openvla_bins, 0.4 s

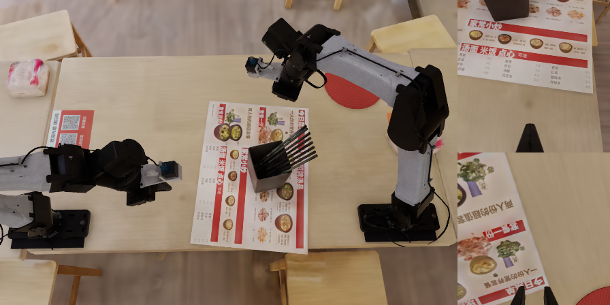R 144 -164 969, -10 22 97, 37 -90 24, 19. L -150 85 863, 63 26 74, 7 92 -38, 0. Camera 940, 0 -38 -93

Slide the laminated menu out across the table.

106 130 103 121 112 101 69 143 151 121 128 135 144 0
